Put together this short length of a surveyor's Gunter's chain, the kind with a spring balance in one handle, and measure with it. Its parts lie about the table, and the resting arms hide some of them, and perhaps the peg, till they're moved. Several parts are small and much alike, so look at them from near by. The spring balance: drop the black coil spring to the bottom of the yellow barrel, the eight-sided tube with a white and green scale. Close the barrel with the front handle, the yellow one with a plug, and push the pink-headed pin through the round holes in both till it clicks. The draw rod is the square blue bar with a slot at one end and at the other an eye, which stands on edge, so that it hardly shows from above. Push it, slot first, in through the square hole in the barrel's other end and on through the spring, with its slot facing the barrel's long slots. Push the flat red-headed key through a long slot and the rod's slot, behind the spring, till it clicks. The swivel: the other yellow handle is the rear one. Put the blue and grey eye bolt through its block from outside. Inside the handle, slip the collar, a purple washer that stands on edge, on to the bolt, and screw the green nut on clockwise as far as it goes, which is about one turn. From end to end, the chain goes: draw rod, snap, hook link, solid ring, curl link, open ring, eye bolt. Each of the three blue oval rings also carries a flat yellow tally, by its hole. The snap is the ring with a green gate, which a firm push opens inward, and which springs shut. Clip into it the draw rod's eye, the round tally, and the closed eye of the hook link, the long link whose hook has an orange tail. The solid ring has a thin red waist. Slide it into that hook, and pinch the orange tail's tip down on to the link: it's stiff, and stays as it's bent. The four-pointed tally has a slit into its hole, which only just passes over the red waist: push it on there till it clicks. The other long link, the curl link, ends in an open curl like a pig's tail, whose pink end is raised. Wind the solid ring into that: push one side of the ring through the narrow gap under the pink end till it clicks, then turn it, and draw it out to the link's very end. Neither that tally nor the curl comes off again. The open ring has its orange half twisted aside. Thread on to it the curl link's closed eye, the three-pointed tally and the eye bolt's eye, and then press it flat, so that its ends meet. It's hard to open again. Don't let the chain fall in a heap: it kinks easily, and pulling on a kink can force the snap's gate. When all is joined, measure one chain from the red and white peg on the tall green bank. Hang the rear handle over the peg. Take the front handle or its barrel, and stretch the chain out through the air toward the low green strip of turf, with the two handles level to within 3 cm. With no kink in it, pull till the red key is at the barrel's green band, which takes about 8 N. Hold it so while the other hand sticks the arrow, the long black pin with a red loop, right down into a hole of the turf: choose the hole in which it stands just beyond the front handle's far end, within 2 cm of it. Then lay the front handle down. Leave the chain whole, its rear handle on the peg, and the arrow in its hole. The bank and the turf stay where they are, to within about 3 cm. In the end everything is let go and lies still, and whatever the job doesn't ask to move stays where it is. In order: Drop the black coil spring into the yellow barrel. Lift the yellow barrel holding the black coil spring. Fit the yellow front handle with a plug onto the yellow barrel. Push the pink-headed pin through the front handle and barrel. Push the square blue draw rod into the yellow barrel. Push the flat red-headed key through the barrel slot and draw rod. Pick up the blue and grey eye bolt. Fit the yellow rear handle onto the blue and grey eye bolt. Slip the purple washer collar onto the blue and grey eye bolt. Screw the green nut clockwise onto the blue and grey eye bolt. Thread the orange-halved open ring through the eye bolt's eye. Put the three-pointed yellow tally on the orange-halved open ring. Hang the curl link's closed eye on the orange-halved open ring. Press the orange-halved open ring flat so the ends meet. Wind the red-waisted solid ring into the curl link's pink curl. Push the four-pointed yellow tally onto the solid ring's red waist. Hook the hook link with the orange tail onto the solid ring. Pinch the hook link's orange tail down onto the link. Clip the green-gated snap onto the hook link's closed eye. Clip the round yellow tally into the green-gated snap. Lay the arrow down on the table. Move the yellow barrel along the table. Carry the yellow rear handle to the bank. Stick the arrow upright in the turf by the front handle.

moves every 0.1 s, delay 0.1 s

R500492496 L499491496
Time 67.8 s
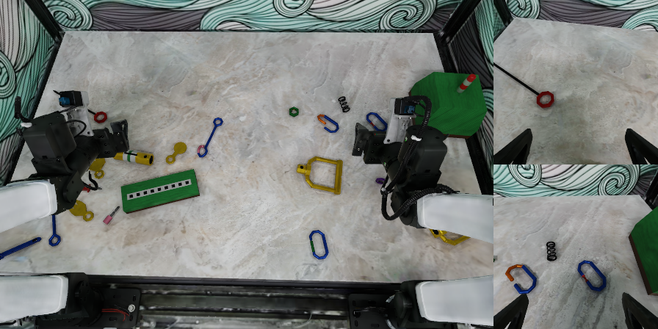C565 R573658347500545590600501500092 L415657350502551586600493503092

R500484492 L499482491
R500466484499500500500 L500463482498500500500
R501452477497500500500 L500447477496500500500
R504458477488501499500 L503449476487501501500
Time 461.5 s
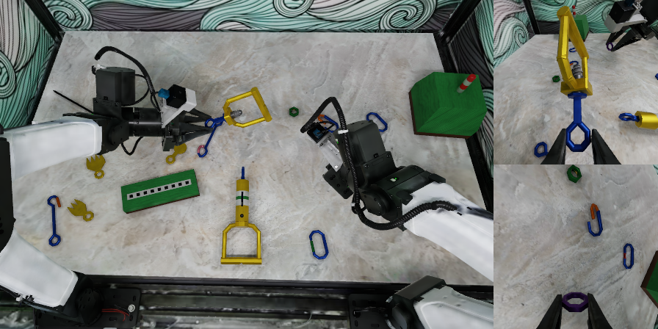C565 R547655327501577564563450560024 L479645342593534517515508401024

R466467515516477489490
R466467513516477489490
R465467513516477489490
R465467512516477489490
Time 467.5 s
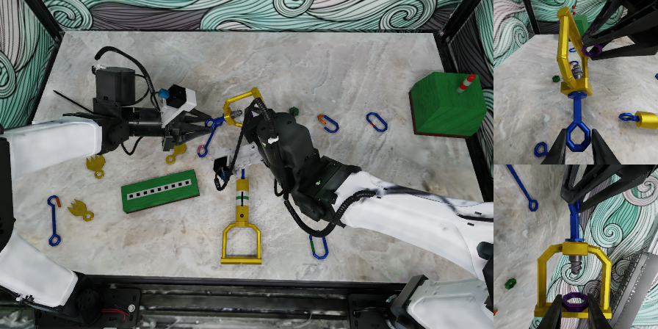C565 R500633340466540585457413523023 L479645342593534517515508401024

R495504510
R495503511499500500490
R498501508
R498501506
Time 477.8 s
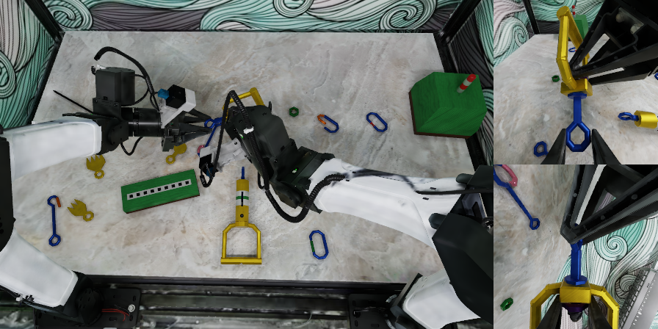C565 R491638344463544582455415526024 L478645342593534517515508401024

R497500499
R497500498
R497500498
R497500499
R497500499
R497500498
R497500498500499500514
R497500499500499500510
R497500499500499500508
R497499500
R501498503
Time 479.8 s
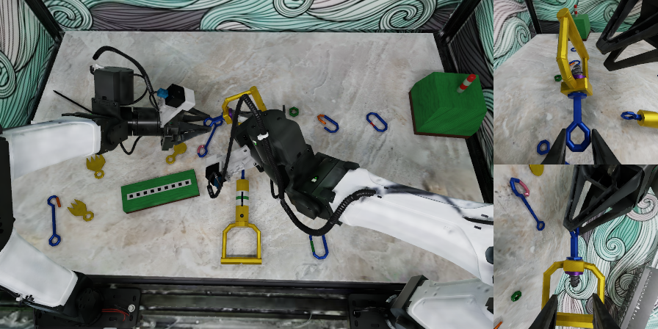C565 R496633336458547578459414530033 L478645343592534518516509402024

R539517517485508505500
R538514517484509508500
R536511517483508510500
R537511520481510513500
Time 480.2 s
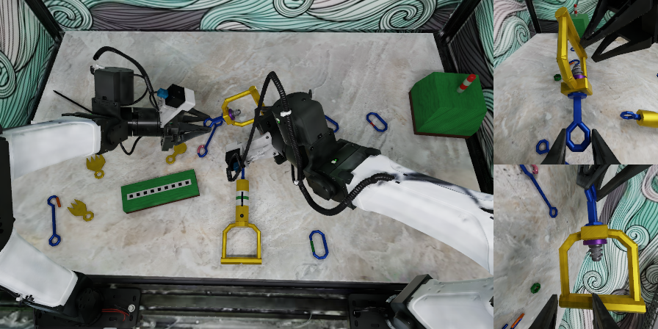C565 R507639342459559570468419550033 L478645343592534518517508402024

R542510526480513513500
R539512527480514513500 L502498498
R532516521479512513500
R527518517478511514500
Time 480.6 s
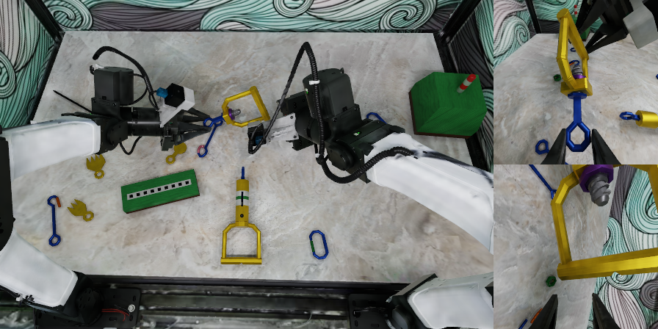C565 R518642349461565565485426565033 L478645343593533517516507402024

R526517516478512514500
R524516517479513515500
R523516516479513515500
R521517515479514515500
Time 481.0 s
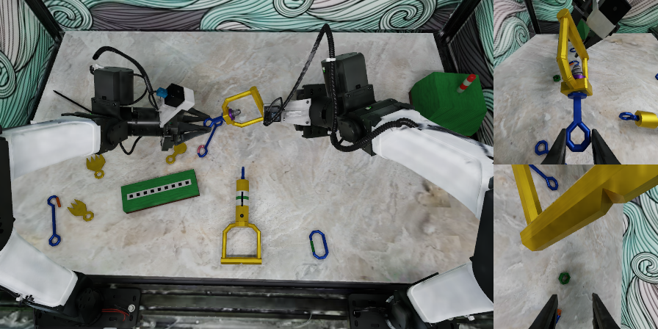C565 R524647355458572555503440580033 L478645343593533517516507401024

R519518514479514515500
R517518513480514515500
R516517513480514515500
R515517513480515515500
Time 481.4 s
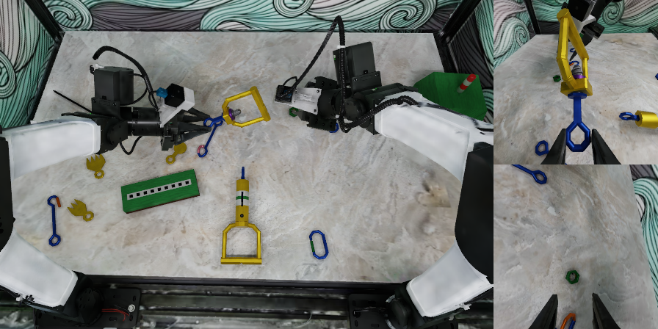C565 R529654360453576546523461589033 L478645343593533517515508401024

R514516513480515515500
R512511508485512511500
R511510507486511511500
R511509506487510510500
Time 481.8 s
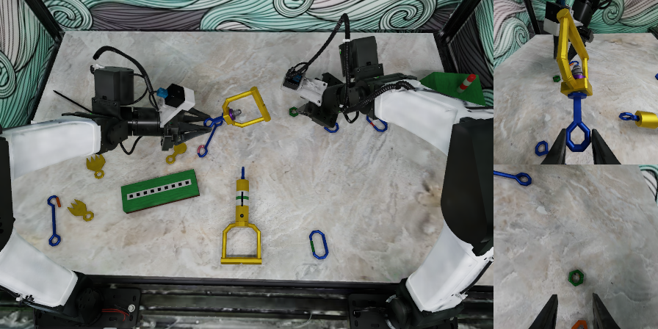C565 R530658363449576540537478590033 L478645343593533517515508401024

R511509509488510510500
R512508506491509507500
R511507505491508507500
R510506505492508507500
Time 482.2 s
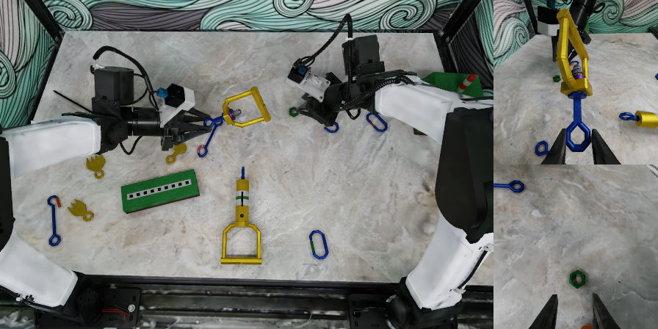C565 R531660365446575537544488589033 L478645343593533517515508401024

R511508507491508507500
R513509507491509507500
R512507507492507506500
R511504505494506504500
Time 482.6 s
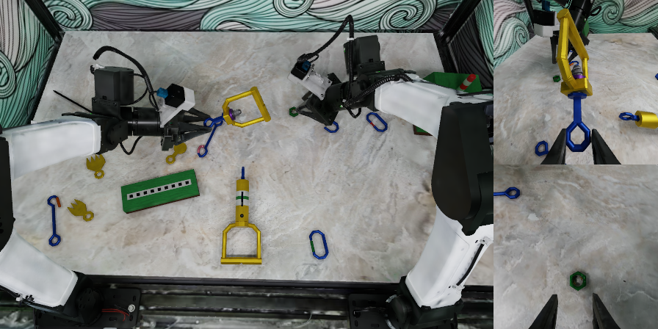C565 R531662366443575535550497587033 L478645343593533517515508401024

R510502503497504502500
R509501502498503501500
R510502502
R510502502
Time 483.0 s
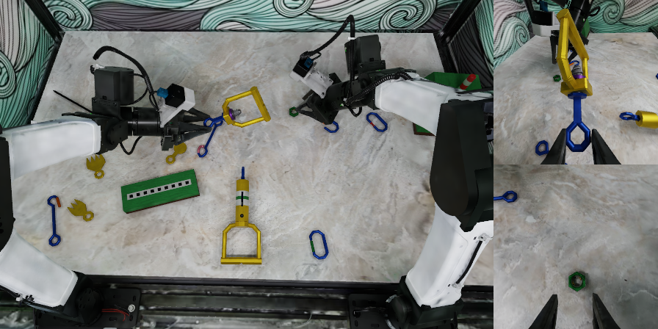C565 R531662366443574534551500586033 L478645343593534517516508402024

R510502502
R510502502
R510502502
R509502502
R506502501
R502501500
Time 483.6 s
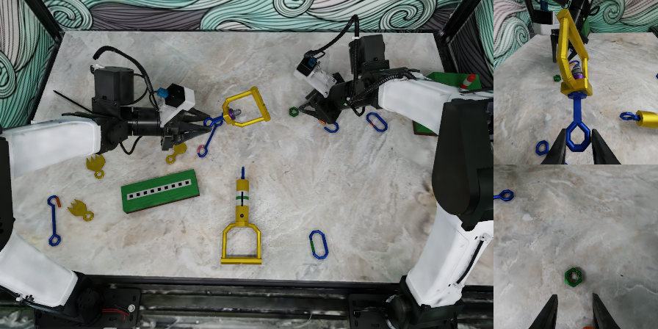C565 R534662367443574535553500585033 L478645343593534517516508402024

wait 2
R495509500500499500500
R490515501500498500500
R490515502
R490515503
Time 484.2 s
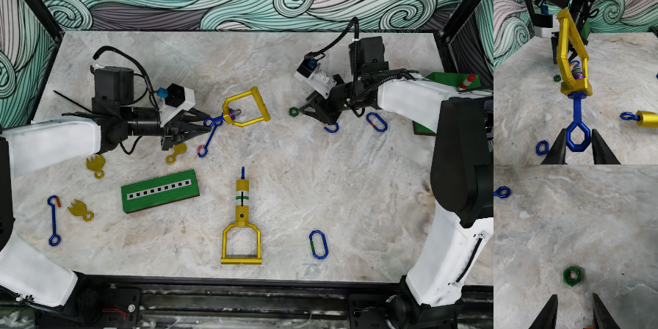C565 R533666367443575534553502585033 L478645343593534517516508402024

R489512504
R489511505502498501500
R491509504
R492507503
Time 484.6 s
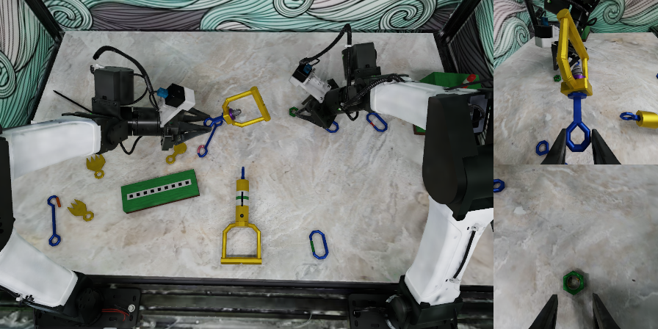C565 R532671367443575532552503585033 L478645343593534517516508402024

R492504504503499500500
R491503505504499500500
R490506505503499500500
R492509504
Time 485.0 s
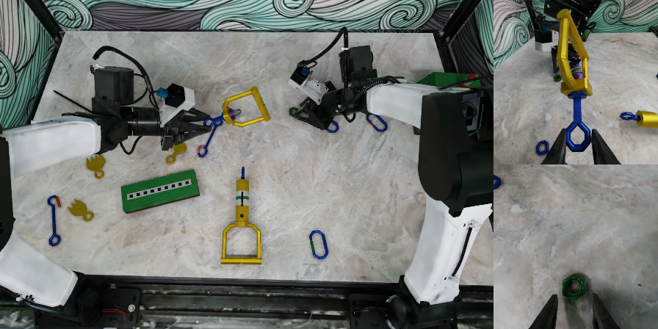C565 R530672368442575533552503586033 L478645343593534517516508402024

R493508504
R494504504
R495501504
R496501502
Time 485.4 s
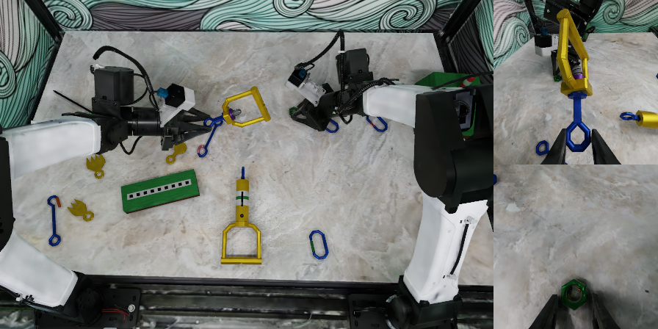C565 R530674369442575533552503586033 L478645343593534517516508402024

R496500502
R497501502
R498501502
R499501502
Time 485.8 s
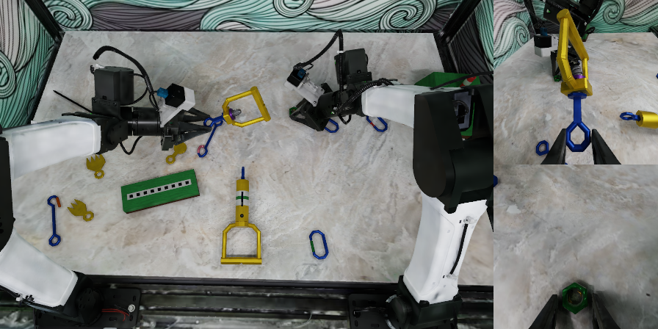C565 R529674369442574533551502586033 L478645343593534517516508402024

R499501502
R499500502
R499501502
R499501501
R499501501
R499500501
R499501501
R499501501
R499500501501500499468
R499501501501500499468
R499501501501500499478
R499501501501500499478
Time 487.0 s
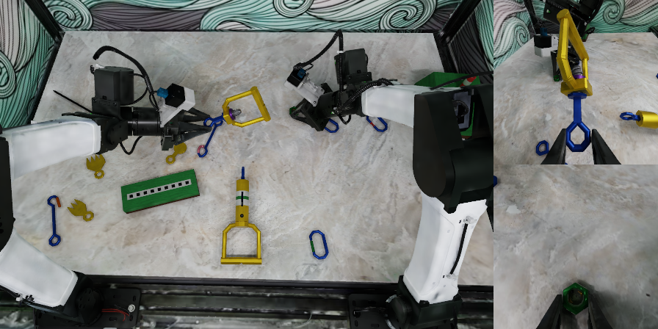C565 R529674369442574533551502586024 L478645343593534517516508402024

R499501501501500499478
R499491501
R499481501
R500467495498506502490
R501454488495512505490
R502447480493518508490
R502448475491521510490
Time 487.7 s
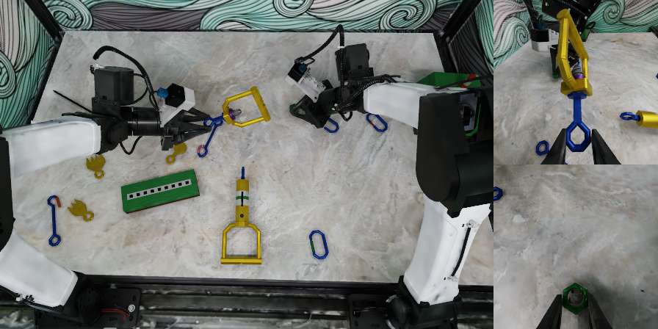C565 R529663367441572536560509580024 L478645343593534517516508402024

R502458472488522511490
R501466471486523512490
R501471470486523513490
R500470470486523514490
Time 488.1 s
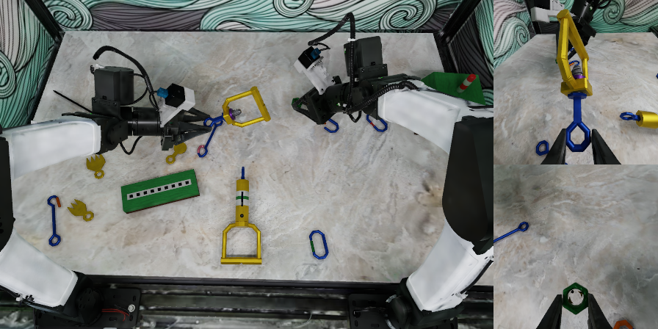C565 R528654360441570539571523566024 L478645343593534517516508402024

R497468473488523515490
R495467476489523515490
R493469476489522516490
R491470476489522516490
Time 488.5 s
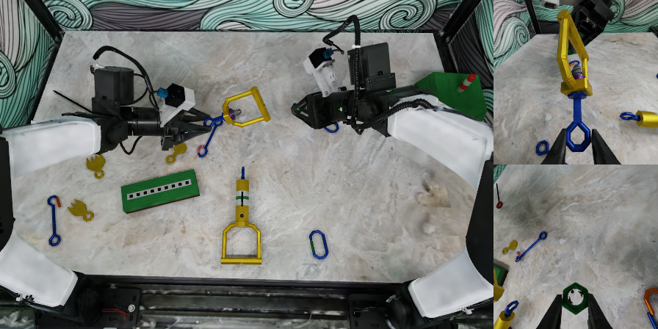C565 R525646350439567543578544543024 L478645343593534517516508402024

R490472477489522517490
R489473477490522517490
R487474477490521518490
R486475478490521519490
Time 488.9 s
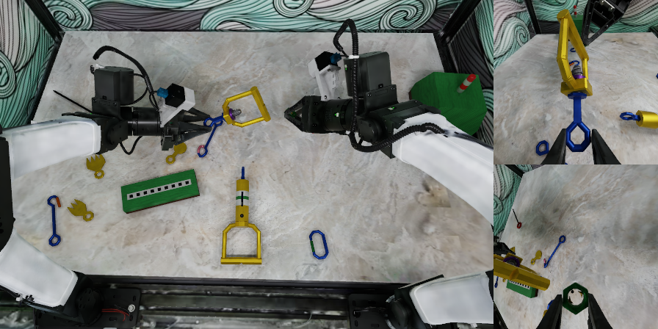C565 R520640343437563545577559525024 L478645343593534517516508402024

R484476479489521519490
R484477480489521520490
R483477481489520520490
R483478481489520521490
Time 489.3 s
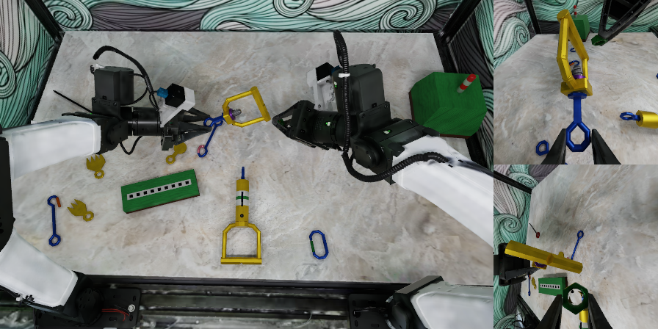C565 R513636335434558548567574504024 L478645343593534517516508402024

R482478482489519521490
R482479482489519521490
R482484496491518519490
R484490509493516517490
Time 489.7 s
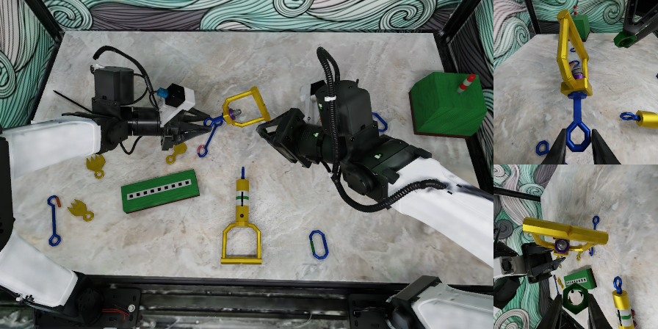C565 R504632327430552549552584484024 L478645343593534517516508402024

R489493517496513513490
R494499520499510508490
R496496519502506505490
R497491519505504504490
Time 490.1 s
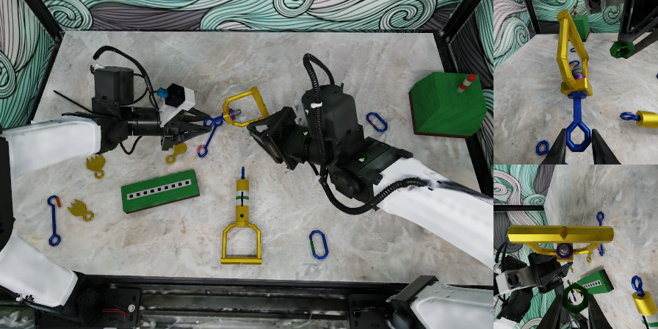C565 R501635331431551551543586473024 L478645343593534517516508402024

R498488518506503504490
R499486518506503503490
R499486517506503503490
R500487518506503503490
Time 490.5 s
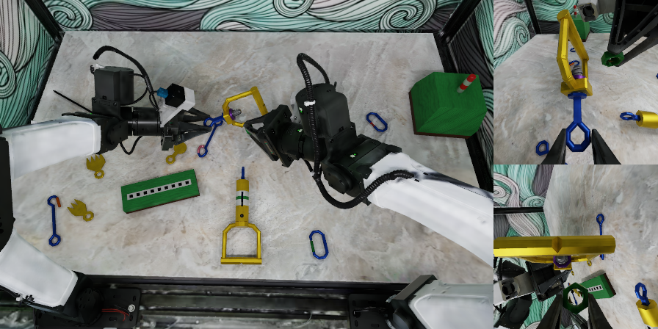C565 R499636333431551552543586473024 L478645343593534517516508402024

R501488517506503502490
R502488515506503502490
R502486512506502502490
R502485510506502502490
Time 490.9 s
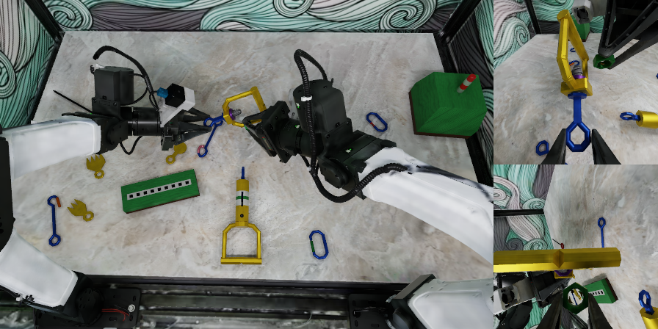C565 R499637335431550552542586472024 L478645343593534517516508402024

R502486509506502502490
R502486509506502502490
R503487509506502502490
R503487508506502502490
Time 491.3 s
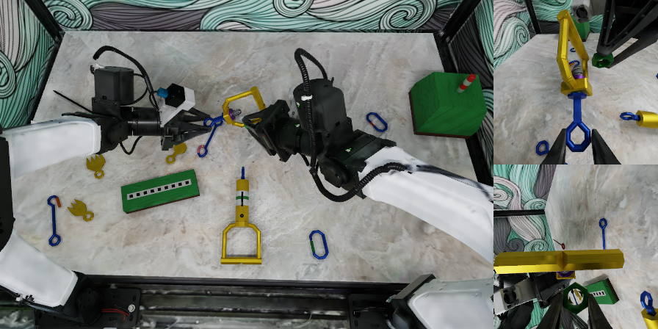C565 R499637336431550552542587473024 L478645343593534517516508402024

R503487508505502502490
R503488508505502502490
R503488508505502501490
R503488508505502501490
R503488508505502501490
R503488508505502501490
R503489508505502501490
R503490507505502501490
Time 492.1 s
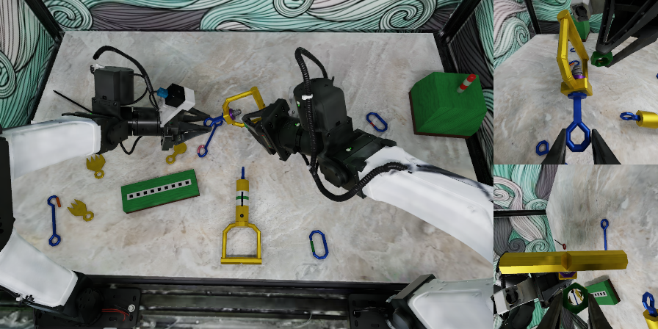C565 R499635337431549553541587473024 L478645343593534517516508402024

R502491505504501501490
R502492504504501501490
R502493504504501501490
R502493504504501501490
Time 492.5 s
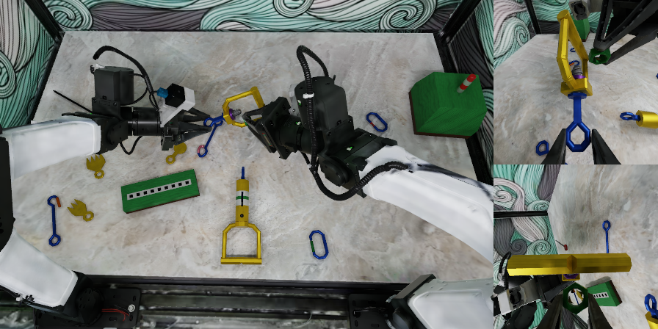C565 R499635337431548554541588474024 L478645343593534517516508402024

R502494503503501501490
R502495503
R502495502
R502495503
R502495503
R502495502
R502495502
R502495503
R502495503
R502495502
R502495502
R501496505
R500498507502502500490
R499500510501502499490
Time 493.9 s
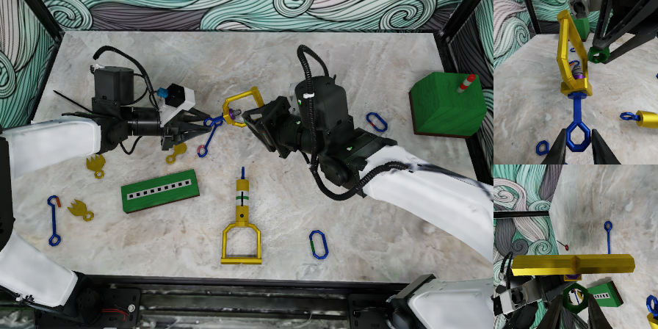C565 R498635337431548554540588474024 L478645343593534517516508402024

R498501511
R499500511
R500501509
R501500509
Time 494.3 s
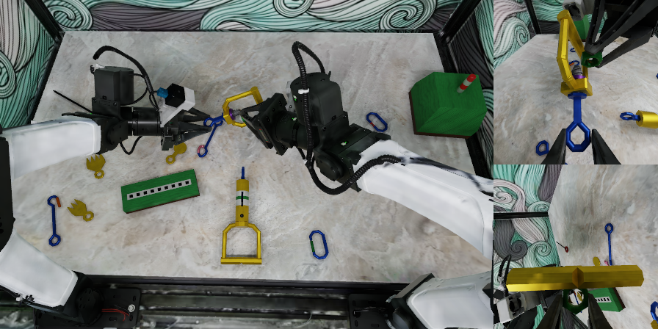C565 R497636340431548554541587474024 L478645343593534517516508402024

R500499509
R500498510
R500498510
R498499508
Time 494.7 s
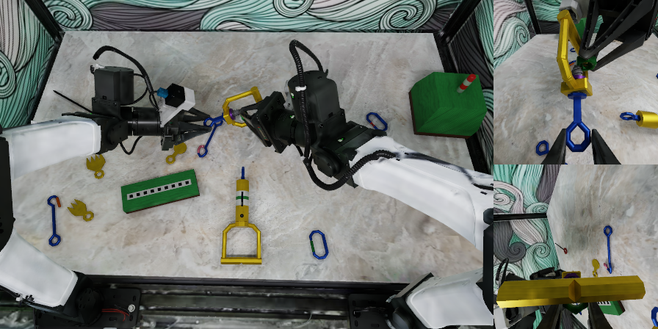C565 R497637341432549554541587473024 L478645343593534517516508402024

R496499506
R496498505
R497497504
R499497503
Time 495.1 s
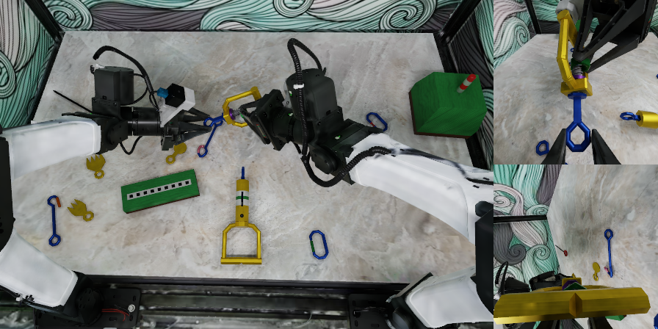C565 R497638343432549555541587473024 L478645343593534518516508402024

R500497502
R500497502
R500497502
R500497502
R500497502
R500497502
R500498501
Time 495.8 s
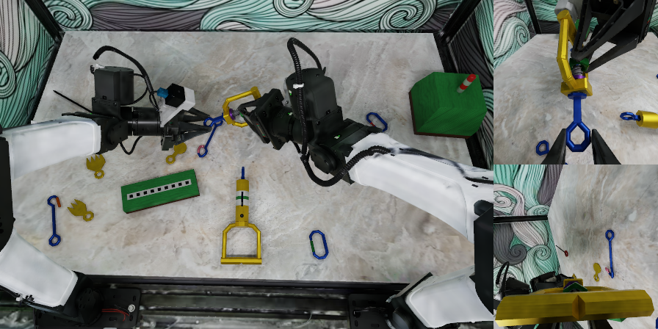C565 R496637343432548555540588474024 L478645343593534518516508402024

hold
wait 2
R499500500500499499490
R498501500499497497490
R497501499499497497490
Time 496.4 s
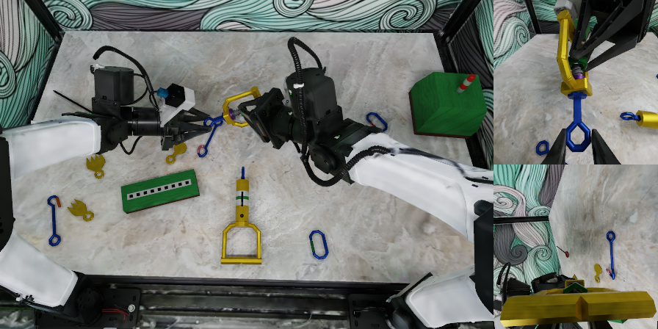C565 R496636344432548556540588474024 L478645343593534518516508402024

R497503498499498498490
R498508496498498498490
R498509495497498498490
R497510495497498498490
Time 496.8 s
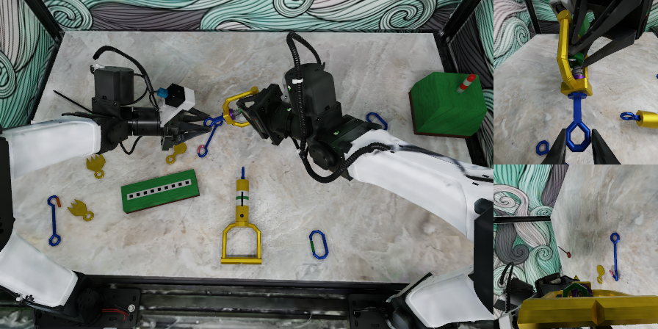C565 R496636345432548556541588475024 L478645343593534518516508402024

R496508495498498498490
R495508495498499498490
R494508494498498498490
R494508494498498498490
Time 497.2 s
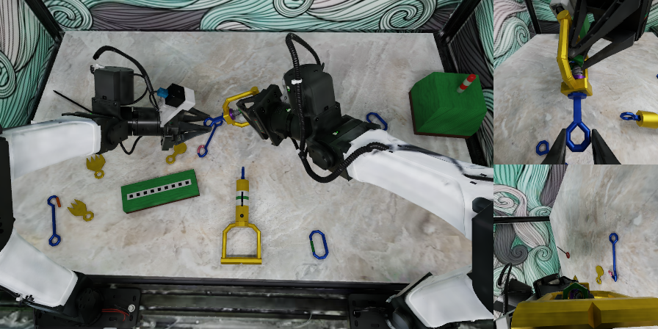C565 R496636345433548557541588475024 L478645343592534518516508402024

R494508494498498499490
R494507494498498499490
R494507494498497499490
R494506494498497499490
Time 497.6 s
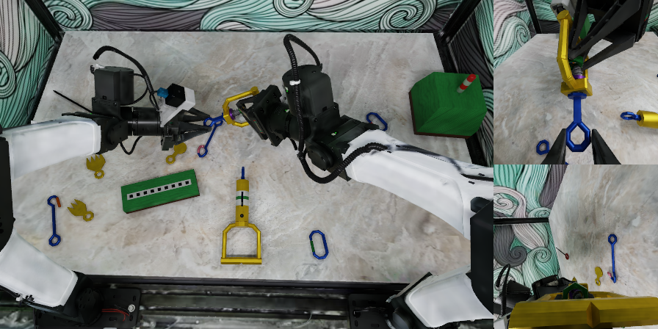C565 R496636345433548557542587475024 L478645343592534518516508402024

R494506494498497499490
R494506494498497499490
R494506494498497499490
R494506494498497499490
R494505494498497499490
R497503496
R498502496
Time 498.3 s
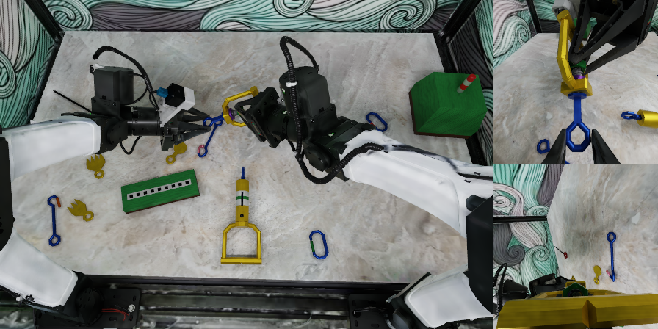C565 R495637344433549556543587474024 L478645343592534518516508402024

R498502496
R498502496
R498502497
R498502497
R498502497
R498502497
R498502497
R499502497
R499502497
hold
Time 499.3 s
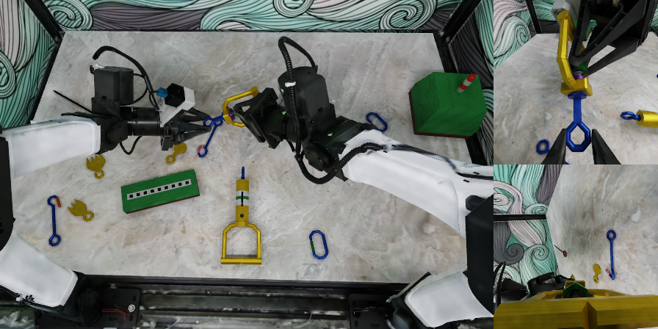C565 R494638344433550555543587474024 L478645343592534518516508402024

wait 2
R500500499499500500514
R500500499499500500509
R500500499499500500507
R503499502 L497502502
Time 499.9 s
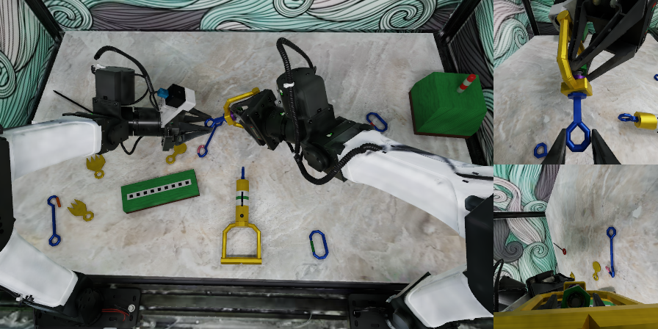C565 R493638342431550552544586474032 L479644342593532515513508401024

R505498505501503500500 L495503505500497502490
R505498506501503500500 L495503505500497502490
R505498506501503500500 L495503505500497502490
R513493502501503500500 L495503505500497502490
R521488497501504500500 L495504504500497502490
R527485492504499497500 L495503505500497502490
R530481487507495493500 L496503504500497502490
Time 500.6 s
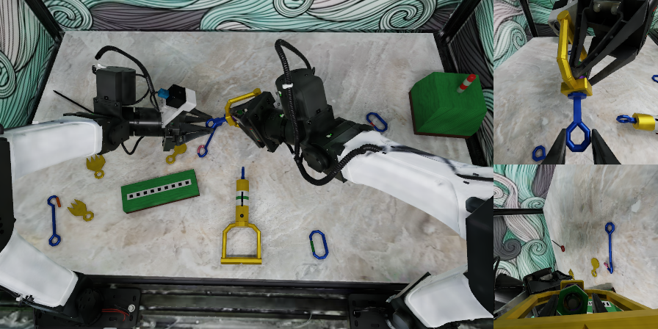C565 R494637340431551551544586474032 L479644342593532515513508401024

R528485490510490489500 L496503504500497502490
R524493491511486486500 L496503504500497502490
R520498493511483484500 L495503504500497502490
R518495495512482485500 L495503504500497502490
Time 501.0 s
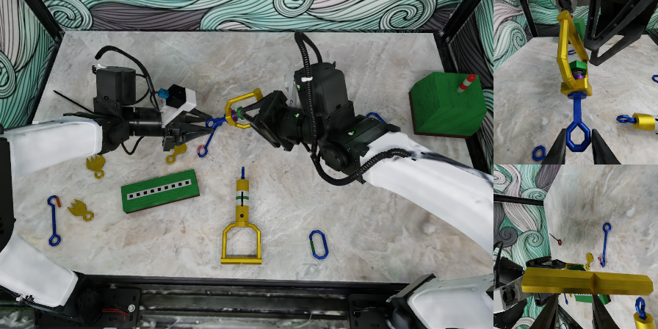C565 R500635337430555546556582488032 L479644342593532515513508401024

R517488497515480486500 L496503504500497502490
R517488498515479487500 L497503503
R517490498515479488500 L497503503
R516492498515478489500 L496503503
